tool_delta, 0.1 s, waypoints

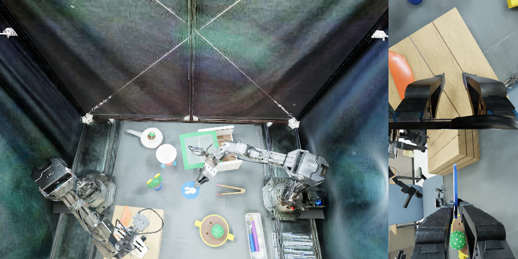R 26 1037 229, -64 48 -60, 8 82 57, 3. L -206 1082 33, 23 93 27, 80 -2 -60, 25. Camera 1220, 2 90 43, 100 -2 0

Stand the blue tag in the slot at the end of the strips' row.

R502510460490493492497 L481476489502488491505
